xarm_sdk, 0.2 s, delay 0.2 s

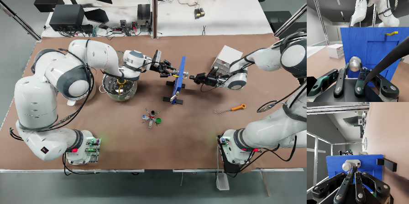R 429 -253 148, 21 98 2, 0 1 -100, 2. L 450 -119 187, -19 -94 -27, -98 20 0, 38. Camera -51 22 935, 35 1 -94, 0 -100 -1
right.set_servo_cartesian([428.9, -253.1, 148.0, -89.1, 0.1, -12.0])
right.set_gripper_position(17)
left.set_servo_cartesian([450.4, -119.2, 186.9, 179.7, -74.5, -101.3])
left.set_gripper_position(377)

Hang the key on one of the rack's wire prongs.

right.set_servo_cartesian([424.6, -242.7, 141.4, -90.4, -0.6, -12.5])
right.set_gripper_position(221)
left.set_servo_cartesian([450.5, -119.2, 186.9, 179.4, -74.4, -101.0])
left.set_gripper_position(0)
